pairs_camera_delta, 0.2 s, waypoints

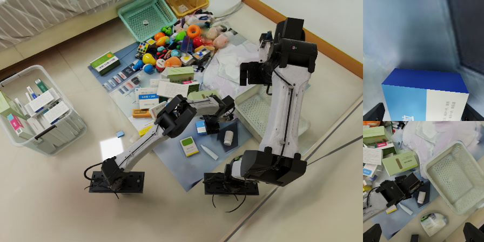R 248 -139 671, 3 0 100, 100 2 -3, 94. L 144 24 1092, -4 35 94, 19 92 -33, 87. Camera 998, 0 -47 -88

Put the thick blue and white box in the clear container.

R: position x=+0 y=+0 z=+0 grip=+1 | L: rotation rx=+0.2 ry=+0.3 rz=-0.5 grip=-39
